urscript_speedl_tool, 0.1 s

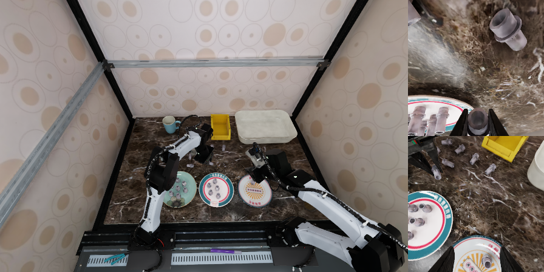R 219 716 381, -40 71 58, 80 -4 60, 49. L 23 816 466, 29 96 -6, 55 -11 83, 22. Camera 877, 0 78 62, 100 0 0

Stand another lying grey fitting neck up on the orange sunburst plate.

speedl(in_tool([0.038, -0.028, 0.130, 0.23, 0.44, -0.64]), a=5) # right
rq_move(122) # right
speedl(in_tool([-0.154, 0.125, 0.018, -0.10, -0.85, 0.15]), a=5) # left
rq_move(222) # left
